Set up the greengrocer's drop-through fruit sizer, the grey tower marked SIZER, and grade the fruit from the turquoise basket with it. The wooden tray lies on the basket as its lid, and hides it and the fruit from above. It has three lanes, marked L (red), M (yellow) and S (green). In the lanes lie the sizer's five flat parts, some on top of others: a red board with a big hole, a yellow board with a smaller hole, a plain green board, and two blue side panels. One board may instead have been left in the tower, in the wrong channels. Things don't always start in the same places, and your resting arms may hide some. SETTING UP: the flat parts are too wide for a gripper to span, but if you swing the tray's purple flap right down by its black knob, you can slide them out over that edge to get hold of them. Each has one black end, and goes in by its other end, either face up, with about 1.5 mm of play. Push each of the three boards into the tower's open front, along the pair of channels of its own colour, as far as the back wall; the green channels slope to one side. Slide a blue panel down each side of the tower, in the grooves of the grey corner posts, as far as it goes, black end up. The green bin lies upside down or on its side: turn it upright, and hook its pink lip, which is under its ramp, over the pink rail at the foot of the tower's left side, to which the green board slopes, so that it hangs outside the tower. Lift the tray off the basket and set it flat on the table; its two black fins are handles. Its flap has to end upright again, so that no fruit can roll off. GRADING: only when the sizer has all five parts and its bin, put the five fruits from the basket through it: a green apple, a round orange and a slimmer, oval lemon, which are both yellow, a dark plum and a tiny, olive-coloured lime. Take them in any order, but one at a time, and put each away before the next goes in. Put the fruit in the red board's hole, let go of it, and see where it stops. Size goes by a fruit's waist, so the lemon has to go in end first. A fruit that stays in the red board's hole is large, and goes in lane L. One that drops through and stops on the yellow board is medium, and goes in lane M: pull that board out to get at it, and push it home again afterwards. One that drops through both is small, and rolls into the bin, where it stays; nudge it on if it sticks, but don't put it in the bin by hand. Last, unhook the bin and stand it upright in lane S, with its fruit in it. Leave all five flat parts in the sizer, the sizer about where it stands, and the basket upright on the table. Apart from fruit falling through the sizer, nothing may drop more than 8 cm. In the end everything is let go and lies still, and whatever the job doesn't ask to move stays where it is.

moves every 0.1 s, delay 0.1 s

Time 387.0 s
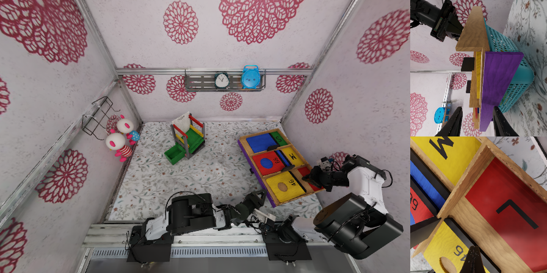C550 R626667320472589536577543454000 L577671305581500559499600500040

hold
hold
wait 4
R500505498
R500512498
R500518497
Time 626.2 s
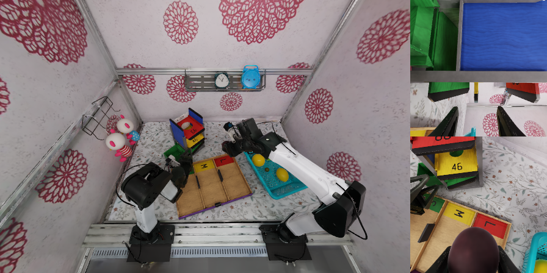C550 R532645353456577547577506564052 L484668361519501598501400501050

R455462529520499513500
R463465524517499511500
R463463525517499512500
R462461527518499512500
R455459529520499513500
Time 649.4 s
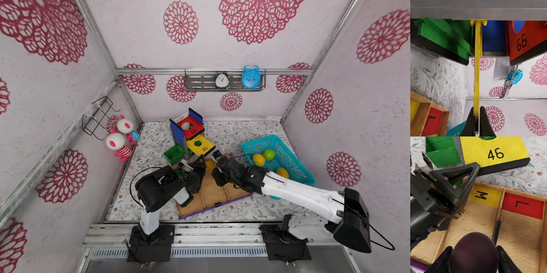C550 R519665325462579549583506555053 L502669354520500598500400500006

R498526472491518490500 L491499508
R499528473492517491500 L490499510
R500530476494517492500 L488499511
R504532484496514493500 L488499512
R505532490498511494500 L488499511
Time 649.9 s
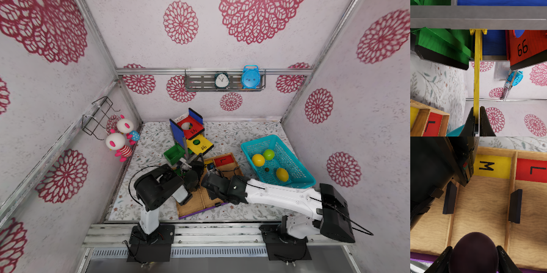C550 R515675313476587543590503543053 L500669356520500598500400500006

R507529498500508496500 L489499511
R508528501501506497500 L490499510
R508527502502504497500 L491499509
R506519502502502497500 L493499507
R505516502502501498500 L493499506
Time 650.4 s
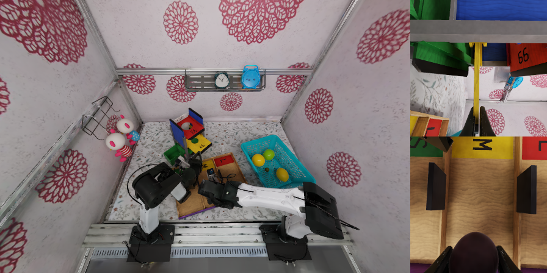C550 R516685310483589542594502535053 L497669359520500598500400500006

R505514502503501498500 L493499506
R507516501502501497500 L492499506
R508517501502501496500 L492500506
R508517501502501496500 L492500506
R508516501502501496500 L492500506
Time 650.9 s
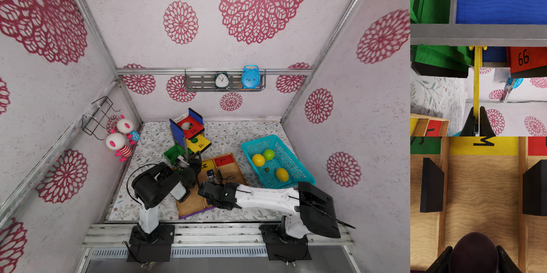C550 R515689310482589542594503534053 L496669360520500598500400500006

R508515501502501496500 L492500505
R508511501502500496500 L492500505
R508509501502500496500 L493500505
R509508501502500496500 L493500504
R509508501502500496500 L493500504
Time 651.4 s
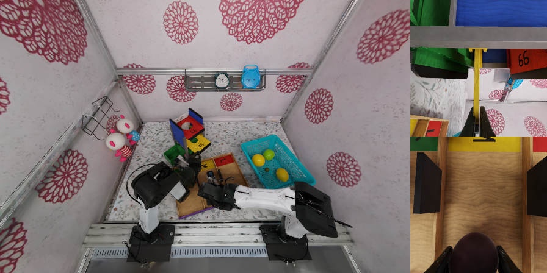C550 R515691310482589542594503534053 L496669360521500598500400500006

R510508500502500496500 L493500504
R510507500502500495500 L494500504
R508506500501500496500 L495500503
R505503501501500497500 L497500502
R504503500 L497500501
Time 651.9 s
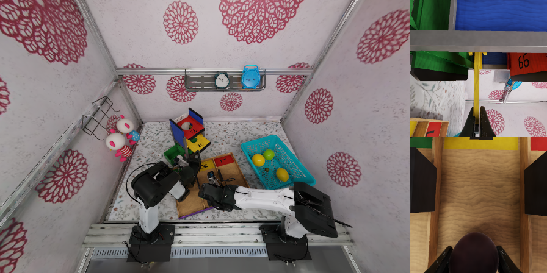C550 R516693310483588544594501534053 L495669361521500598500400500006

R504502500 L497500501
R503502499 L498500501
R502501499 L498500501
L497500501
L498500501
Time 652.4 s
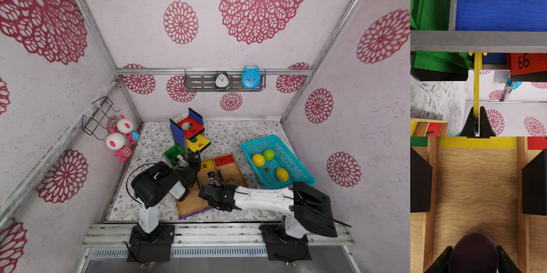C550 R517693311485588544594500533053 L495669361521500598500400500006

L498500501
L498500501
L498500501
L496500503
L493500505
L492500507
L490500508
L493501506
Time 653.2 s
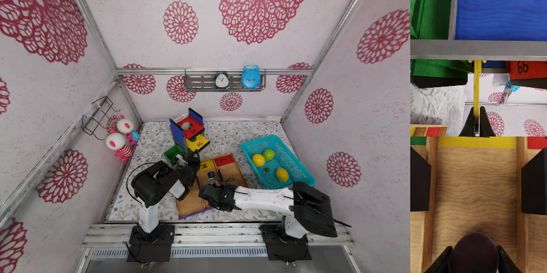C550 R517693310485589544594499534053 L494669362519499598499400499007

L495501503
L498501501
L499501501
L499501502
L498501503
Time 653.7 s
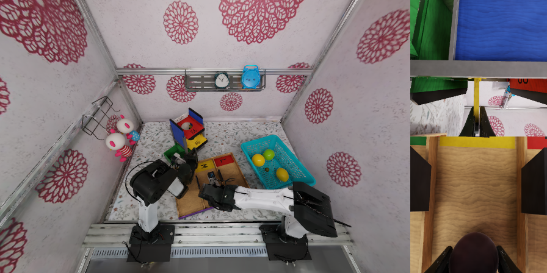C550 R517693310485589544594499534053 L490669365517499599499400499006

L498501503500503501500
L499501503500503501500
L498501503500503501500
L500501501500503501500
L500501501499503501500
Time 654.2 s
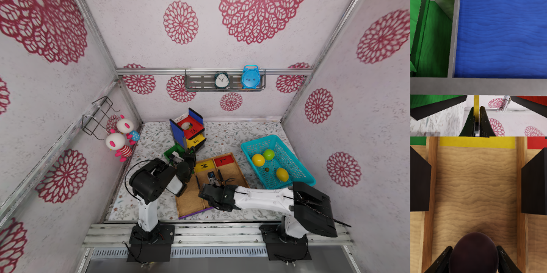C550 R517693310485589544594499534053 L487669368516499599499400499006

L500501501499503501500
L498501503499503501500
L498501503499503501500
L498501503500503501500
L497501504500503501500
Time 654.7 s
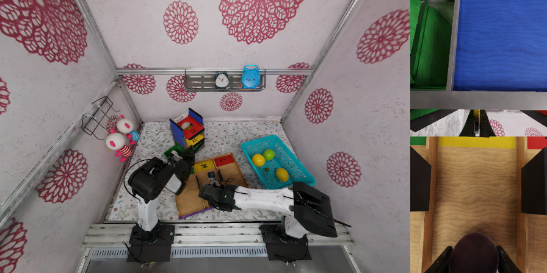C550 R517693310485589544594499534053 L486669370516499599499400500006

L497501504500503501500
L497501503
L498501502
L498501502
L497501502
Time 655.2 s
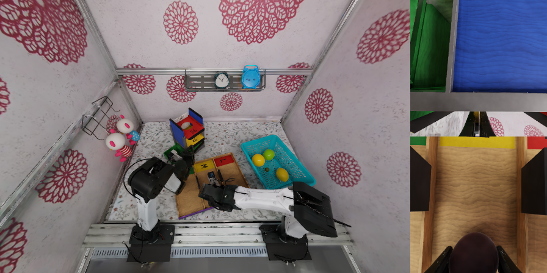C550 R517693310485589544594499534053 L486669370518499598499400499006

L497501502
L497501502
L497501502
L498501502
R499500500500500500522 L497501502499500501540
R499500500500500500522 L497501502499500501540
R499500500500500500512 L501501500499501501525
L506500497500503501500
L505499497
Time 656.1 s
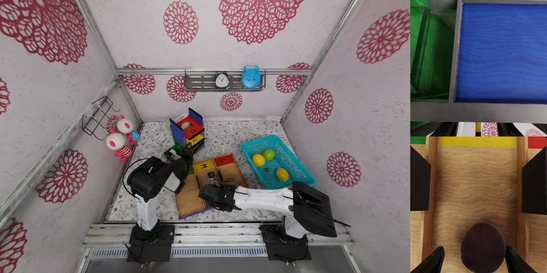C550 R517693310485589544594499534074 L483669372516500599500400500047

L505498497
L504499497
L504499498
L504499498
L503499498
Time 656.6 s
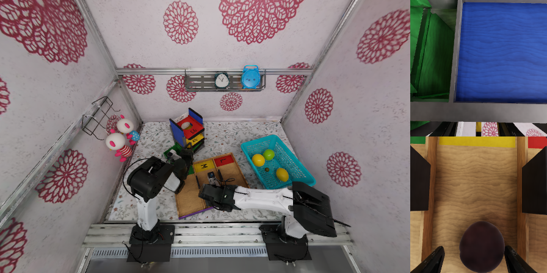C550 R517694310485589544594499534074 L484669371516500599500400501048

R500486498 L503494494502501499500
R501474496 L503489489503501498500
R505461494 L500490484503500498500
R509452494 L499488482503500498500
R512451494500500502500 L497488484503499498500
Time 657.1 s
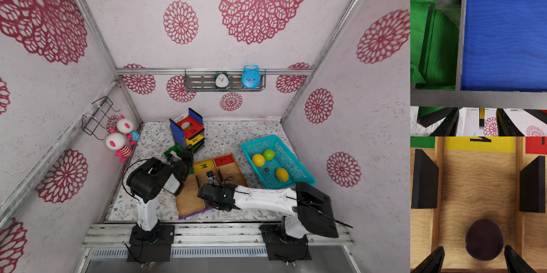C550 R516688309486589543594498535074 L484670368519502598500400502048

R523459500500497501500 L495490484502498498500
R535470506499494499500 L495492484501498499500
R541477509498492497500 L494494484
R547484513498491497500 L495493490
R546490512497488496500 L496493495502498499500
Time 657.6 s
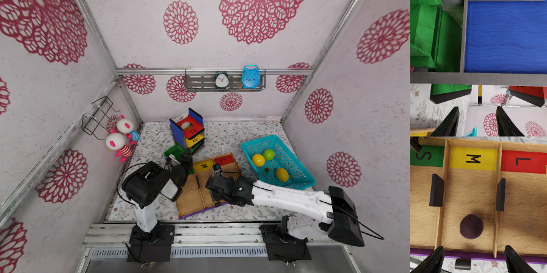C550 R522674311481588544593501538074 L484670362520503598501400502048

R545493510497487496500 L497492498502498498500
R543492510497486497500 L498491499502498498500
R542492510497485498500 L498492499502498498500
R541492509497484498500 L498493499
R540492508497483498500 L498496499
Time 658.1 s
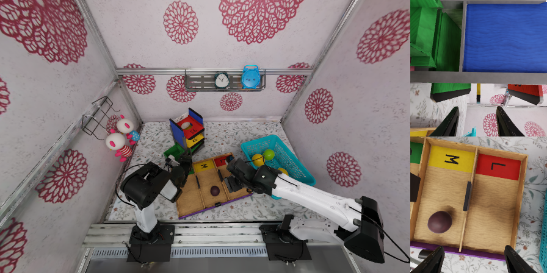C550 R541668320480590540588498547074 L483669361519502598501400502048

R539493507497483498500 L498497499
R538494506497483498500 L499498499
R537493506497482499475 L500498500
R536490506497482500475
R533487508498482501487
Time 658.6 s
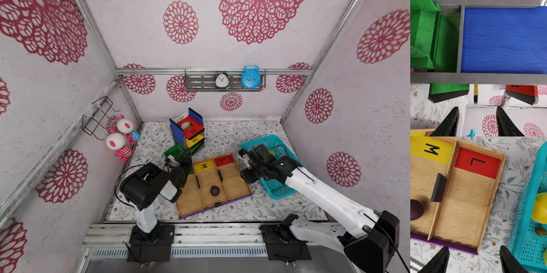C550 R559666327480592534582497557056 L483668361517501598500400501048

R531485509500481502500
R531488510499481501500
R531493509498481501500
R532497509498481501500
R532499509498481501500
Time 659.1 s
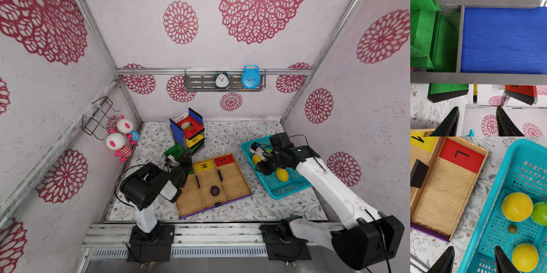C550 R574662334478593530574497567050 L483668361517501598499400501048

R531500509499481502500
R530502510499481502500
R530505510499482502500
R529506509499483503500
R528511509499484503500
